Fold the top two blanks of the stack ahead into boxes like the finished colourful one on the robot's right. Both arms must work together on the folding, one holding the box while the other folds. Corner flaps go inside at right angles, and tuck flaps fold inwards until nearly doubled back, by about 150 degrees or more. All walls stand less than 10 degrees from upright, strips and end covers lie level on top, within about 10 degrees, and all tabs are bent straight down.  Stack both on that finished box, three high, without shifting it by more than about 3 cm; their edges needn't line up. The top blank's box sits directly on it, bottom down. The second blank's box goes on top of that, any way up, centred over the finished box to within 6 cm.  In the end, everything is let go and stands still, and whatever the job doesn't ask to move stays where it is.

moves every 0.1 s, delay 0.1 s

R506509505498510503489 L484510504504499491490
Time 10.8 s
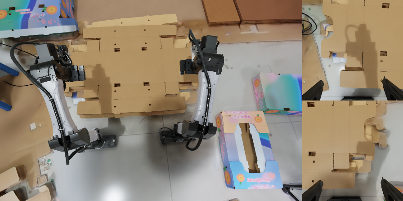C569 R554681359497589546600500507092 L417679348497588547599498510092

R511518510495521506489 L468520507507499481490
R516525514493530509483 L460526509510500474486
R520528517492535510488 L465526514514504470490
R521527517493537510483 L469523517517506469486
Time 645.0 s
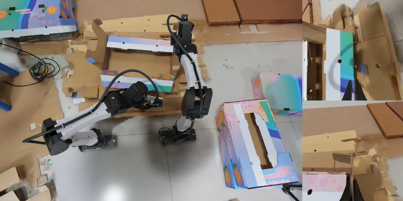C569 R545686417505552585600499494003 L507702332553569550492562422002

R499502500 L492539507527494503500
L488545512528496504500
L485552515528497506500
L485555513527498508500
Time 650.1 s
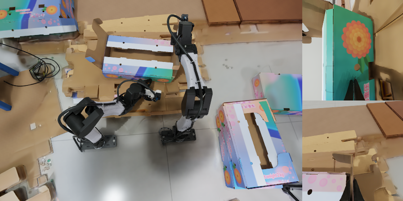C569 R545686417505552585600500494003 L508721365554530578494595468000

R499502500 L501497501
R499502500
R499502500
R499502500
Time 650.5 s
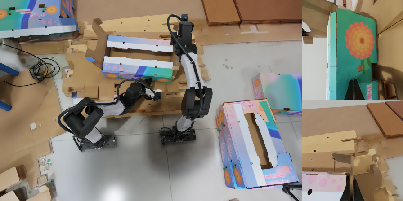C569 R545686417505552585600500494003 L508720366555529579495595469000

R499502500
R499502500
R499502500
R499502500
R499502500 L500500502
R499502500 L500500505
R499502500 L500500504
R499502500 L500501503
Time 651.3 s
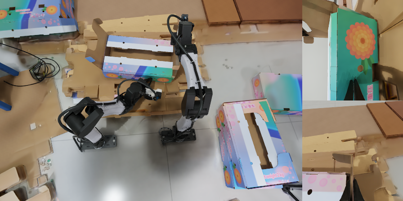C569 R545686417505552585600500494003 L509719366554529579495595469000

R499502500 L499501502
R499502500 L499502501
R499502500 L499502501
R499502500 L499502501
R499502500 L499502501
R499502500 L499502501
R499502500
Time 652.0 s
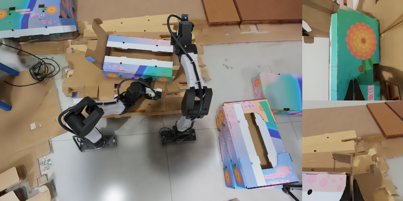C569 R545686417505552585600500494003 L509719367554528579495595469000

R499502500
R499502500
R499502500
R499502500
R499502500
R499502500
R499502500
R499502500
R499502500 L488496487498498492514
R499502500 L476492475496495484506
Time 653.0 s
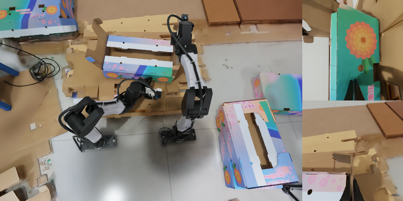C569 R545686417505552585600500494003 L508719367554528579496595469001

R499502500 L465490475492492477500
R499502500 L463485484491491473500
R499502500 L463485494490490470506
R499502500 L464490496490491470506
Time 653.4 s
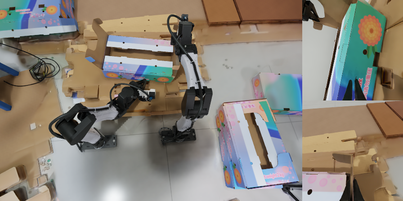C569 R545686417505552585600500494003 L498716362552520583519592465003

R499502500 L467491495489492469506
R499502500 L468492494489493469500
R499502500 L469491494489493468505
R499502500 L469491495490494468500
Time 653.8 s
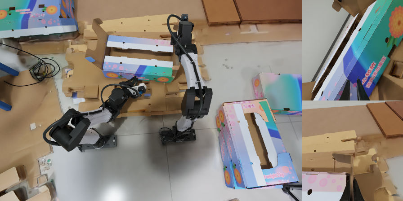C569 R545686417505552585600500494003 L486712364546512588550578463010

R499502500 L469491495490494468506
R499502500 L469492495490494468500
R499502500 L469492495490494468505
R499502500 L469493495490494468500
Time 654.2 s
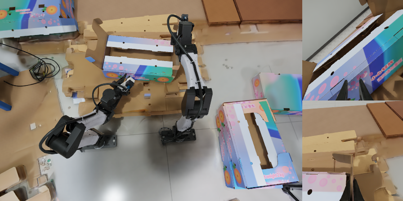C569 R545686417505552585600500494003 L474708365538505592576555465016

R499502500 L469495495490495468506
R499502500 L469497496490495468505
R499502500 L469498496489495468506
R499502500 L470498496489495468505
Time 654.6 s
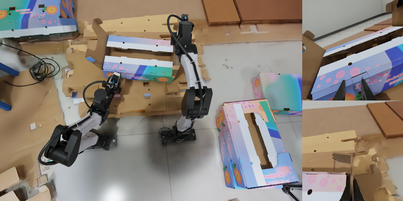C569 R545686417505552585600500494003 L461704366529502596592526472023

R499502500 L471496497491495468507
R499502500 L472494498492495468505
R499502500 L471494499492495468506
R499502500 L471489500494495467500
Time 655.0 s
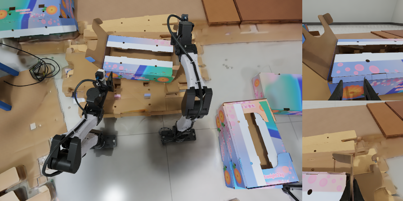C569 R545686417505552585600500494003 L449704367518505598598494482031

R499502500 L465484504496495469500
R499502500 L459482507497496471500
R499502500 L475485505499500480500
R499502500 L497490501500505488500
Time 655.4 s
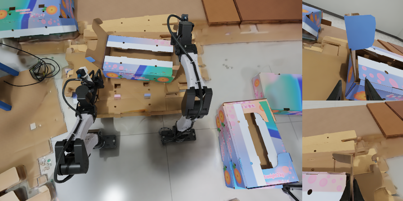C569 R545686417505552585600500494003 L432702369507507600593464496034

R499502500 L510496499500507494500
R499502500 L508496499500505497500
R499502500 L506496499501503498500
R499502500 L505495500
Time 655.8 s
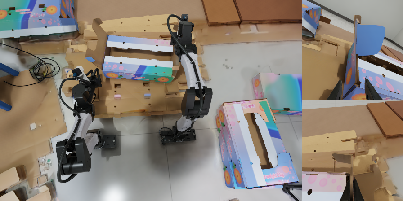C569 R545686417505552585600500494003 L432701369510507599590457494034

R499502500 L504495500
R499502500 L503495500
R499502500 L502497499
R499502500 L502497499
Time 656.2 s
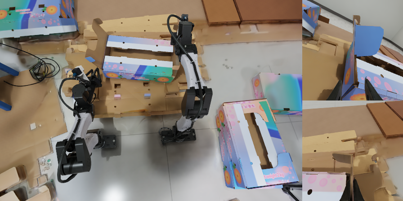C569 R545686417505552585600500494003 L433701369511507599590456493034

R499502500 L502498499
R499502500 L501498499
R499502500
R499502500
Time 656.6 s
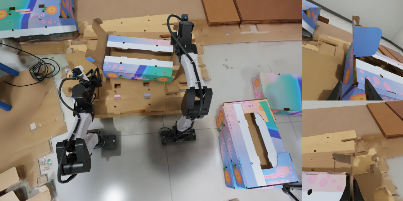C569 R545686417505552585600500494003 L433700369512506599590457492034

R499502500
R499502500
R499502500
R499502500 L500500509503498500500
R499502500 L501500518507496499500
R499502500 L502508523506495498493
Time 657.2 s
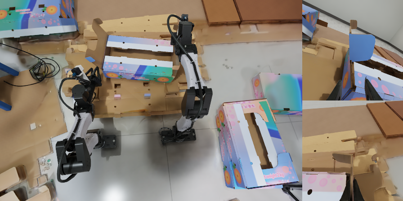C569 R545686417505552585600500494003 L433697370512500599590458489034

R499502500 L500515522503493497493
R499502500 L498514518502493497500
R499502500 L496512511500494497500
R499502500 L496509510500495497495
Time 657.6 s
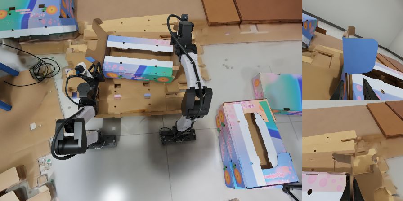C569 R545686417505552585600500494003 L435698377508492599590457489028

R499502500 L498505510501496498495
R499502500 L499507511501496498500
R499502500 L499507511501496498500
R499502500 L499507511501497498500
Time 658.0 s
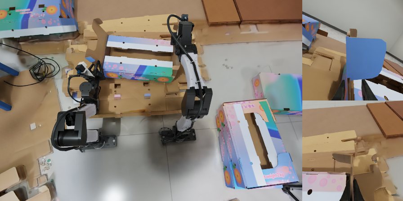C569 R545686417505552585600500494003 L435698380505488599589456490024

R499502500 L499507510501497499500
R499502500 L499508507
R499502500 L499508504
R499502500 L499507503
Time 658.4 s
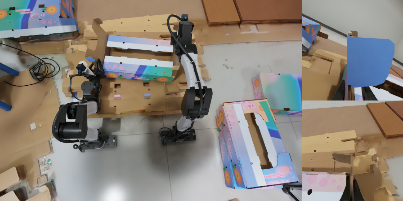C569 R545686417505552585600500494003 L434698382503485599589456491024

R499502500 L500506502
R499502500 L500506502498499499476
R499502500 L500506502498499499476
R499502500 L500505502499499500494
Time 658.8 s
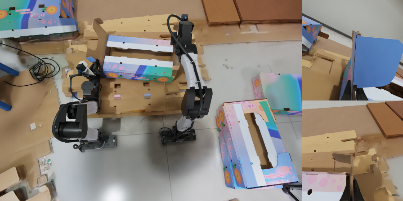C569 R545686417505552585600500494003 L434698382501485599589456492004

R499502500 L502504501
R498502500 L503504501
R499502500 L503504501
R499502500 L503504501
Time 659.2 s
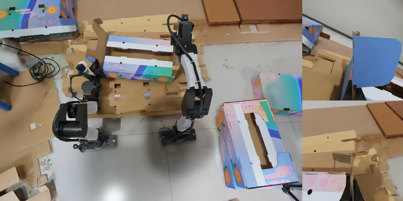C569 R545686417506552585600500494003 L434699382500485599590456493003

R499502500 L503504501
R499502500 L502504501
R499502500 L502504501
R498502500 L502504501
R499502500 L502504501
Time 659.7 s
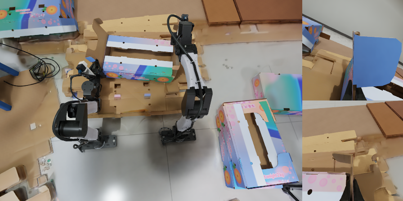C569 R545686417506552585600500493003 L434699382500484599590456493003

R499502500 L501504501
R499502500 L501504501
R498502500 L501504501
R498502500 L502504501
R499502500 L502504501
R499502500 L501503501
R498502500 L501503501
R498502500 L501503500
R499502500 L501503501
R494502500499500496498 L501503500
R489502500499500493498 L501503500
R490501501499500493498 L501503500
R489501502499500492498 L502503500
R489501502499500492498 L502503500
R488501502499500492498 L502502500
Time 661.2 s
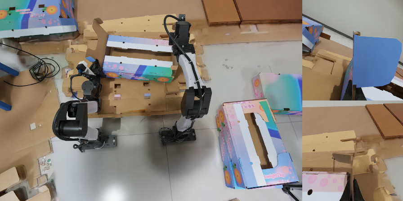C569 R543686417509551585600495493003 L433699382500485599590456493003

R489501502499500492498 L502502500
R489501502499500491498 L502501499
R489501502498500491498 L502501499
R491501502498500493498
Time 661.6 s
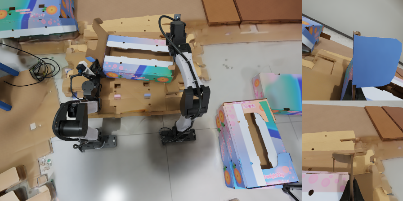C569 R540686417513551585599488492003 L433699382500485599590456493003

R495501502499499495498
R498501502499499497498 L501501500
R499502501499499497498 L501501500
R498501501
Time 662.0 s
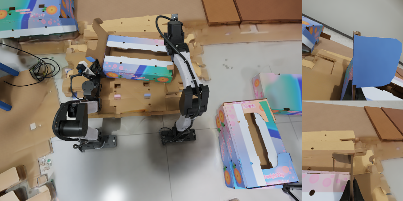C569 R538686418514551585599485492003 L433699382500485599590456494003

R498501501499499497498
R499501501
R498501501499499497498
R498501501
R499501501
R498501501499499497498
R498501502
R498501502
R499501501
R499501501
R498501501
R500495500500500499498 L501496500
R503487498501501500498 L500491501
R502482499 L500484500
R502476498 L500479500
R506473493 L503477498
R509470489503502500498 L506475496504501500498
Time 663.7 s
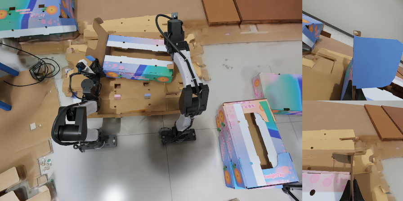C569 R539686418515553583599485492003 L434698383500489599589456495003

R516467480504503499498 L512475493505503500498
R522465472505504499498 L517473491505504500498
R529462464505506498498 L522471490505505500498
R531458461506506498498 L523468488506505500497
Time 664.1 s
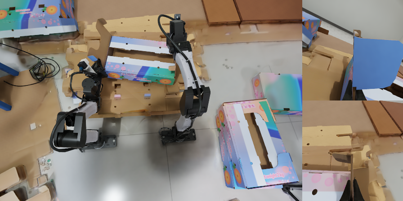C569 R543686413518557580598484490003 L438697381504493600589455493003

R527456464508505497498 L519467490508504500497
R526454464509505497498 L517465490508503500498
R526450464510505497498 L515462489509502500498
R525448465511504497498 L514460489509502500498
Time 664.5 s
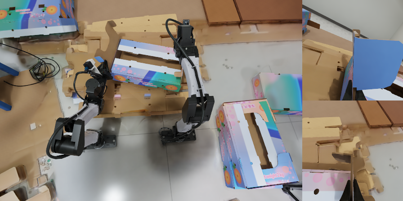C569 R553686403525561575597481483003 L448696379514496599588454486003

R525446464512504497498 L514458490510502500498
R526444464512504497498 L515455490511501500498
R523442466513503496498 L513454490512501500498
R523442466513503496498 L513452490512500500497
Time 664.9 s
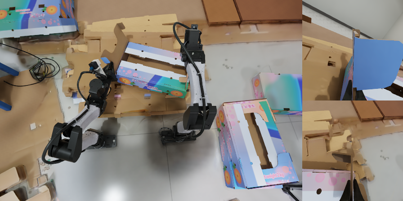C569 R562685393531563571595480476003 L456695376521499598586453481003

R524444465513503495498 L513451490512500500497
R523445466513502495498 L511452490512500500497
R523445465513502494498 L512451490512500500497
R524445463512503494498 L513451489512500500497
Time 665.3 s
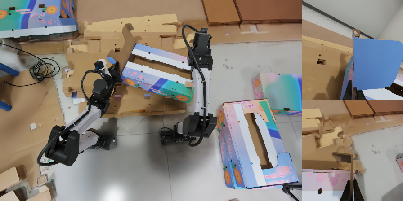C569 R571681383536564568593480470003 L465692373528500596585453476003

R522447465512502493498 L512453490512500499497
R522446465512502493498 L512452490512500499497
R522446464512502492498 L513450490512500499497
R521446466512502492498 L511450491512500499497
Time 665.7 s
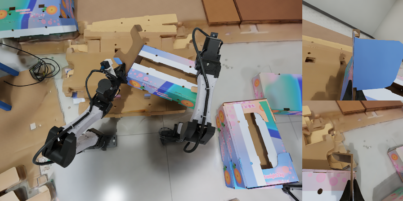C569 R580678373540565564591479464003 L474689370534501594583453470003

R520444465513502491498 L512448491513500498497
R521442464513502491498 L514447490514500497497
R520442465513502490498 L513448491514500497497
R520442465512502489498 L515449493513500497498
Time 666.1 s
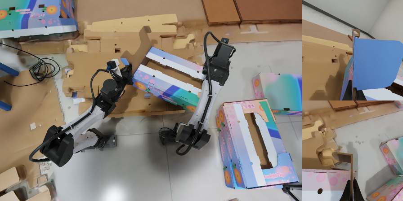C569 R588675364544566561589479459003 L482686367540501592581453465003

R522445464511503489498 L518450495512501497497
R520446466510503488498 L517452495512501498497
R520446466510503488498 L517452496512501497497
R520446465510503487498 L519452497512502497497
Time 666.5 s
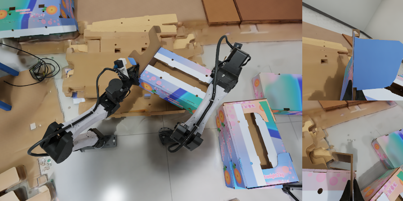C569 R598672354548565559586480453003 L492682365546501589579453459003

R519447466509503486498 L518453498511502497497
R518448466508504486498 L519453498511502497497
R518447465507504485498 L521454499511503497498
R516449468507504485498 L520457500511502497498
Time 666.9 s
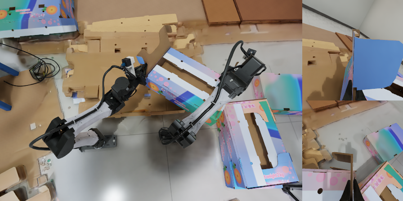C569 R607668344553564556582480446003 L502678363553499585575453453003

R517451467505504485498 L521459499510503497498
R518452464504505484498 L524461497509504496498
R515453465503505484498 L523463497508504496498
R514455464502505483498 L524466496508504496498
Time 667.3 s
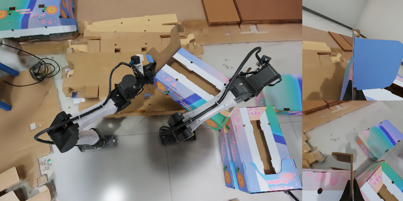C569 R616666335556564552577482439003 L513674363559498580571454447003

R515456462501505483498 L525467494508504496498
R513458463500505483498 L524470494508504496498
R513458463500504482498 L525471492508504496497
R513458463499504482498 L526471491508504495497
